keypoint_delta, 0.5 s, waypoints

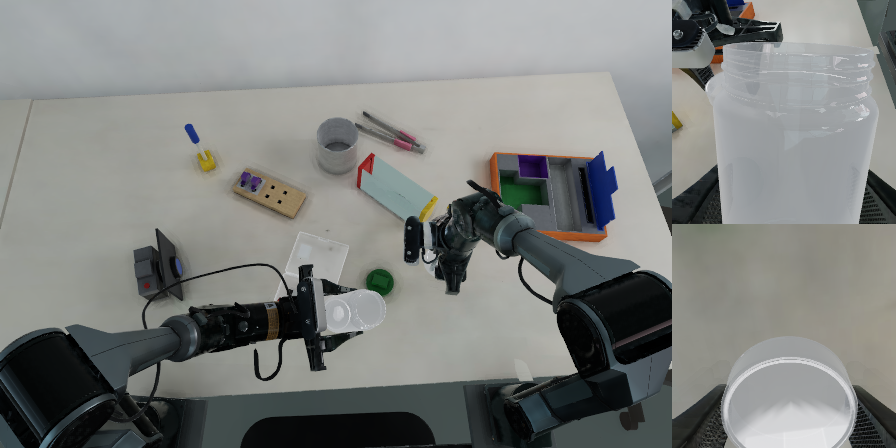R 199 812 267, -1 100 0, 11 0 99, 62. L 19 735 152, 89 42 19, 12 18 -98, 63. Camera 860, -1 92 39, 100 1 0

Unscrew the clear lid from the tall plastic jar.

R501525499508500539500500458 L500500500495493539505507461
